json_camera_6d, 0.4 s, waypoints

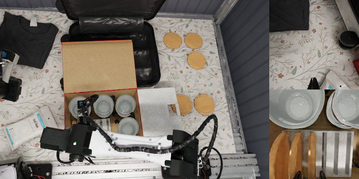R -168 148 744, -14 1 99, 99 -8 14, 24. L -394 -23 717, 3 -21 98, 97 24 3, 0. Camera 886, 12 -35 -93
{"right": {"position": [-0.168, 0.148, 0.744], "rotation": [-0.083, -0.997, -0.005, 0.986, -0.083, 0.145], "gripper": 0.024}, "left": {"position": [-0.394, -0.023, 0.717], "rotation": [0.244, -0.947, -0.210, 0.969, 0.244, 0.026], "gripper": 0.000}}

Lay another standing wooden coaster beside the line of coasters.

{"right": {"position": [-0.167, 0.152, 0.756], "rotation": [-0.074, -0.997, -0.014, 0.986, -0.075, 0.151], "gripper": 0.024}, "left": {"position": [-0.394, -0.023, 0.717], "rotation": [0.245, -0.946, -0.212, 0.969, 0.244, 0.027], "gripper": 0.000}}
